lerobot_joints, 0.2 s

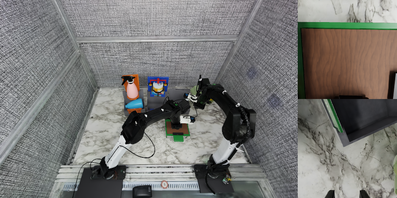R joints 3 102 87 -60 0 -61, 392 -280 149, 28 2 -96, 86 -44 24, 26. L joints -57 132 119 -63 8 34, 260 -130 91, 3 -26 -97, -100 3 -4, 24. Camera -156 56 856, 66 1 -75, -1 -100 -2
{"right_j1.pos": 3.3, "right_j2.pos": 101.8, "right_j3.pos": 87.5, "right_j4.pos": -60.2, "right_j5.pos": -0.3, "right_j6.pos": -60.6, "right_grip.pos": 28, "left_j1.pos": -56.8, "left_j2.pos": 131.9, "left_j3.pos": 118.6, "left_j4.pos": -62.7, "left_j5.pos": 7.6, "left_j6.pos": 34.3, "left_grip.pos": 25}

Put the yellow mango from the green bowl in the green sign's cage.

{"right_j1.pos": 3.3, "right_j2.pos": 101.8, "right_j3.pos": 87.5, "right_j4.pos": -60.2, "right_j5.pos": -0.3, "right_j6.pos": -60.6, "right_grip.pos": 28, "left_j1.pos": -57.8, "left_j2.pos": 129.3, "left_j3.pos": 114.3, "left_j4.pos": -59.0, "left_j5.pos": 4.5, "left_j6.pos": 34.4, "left_grip.pos": 0}
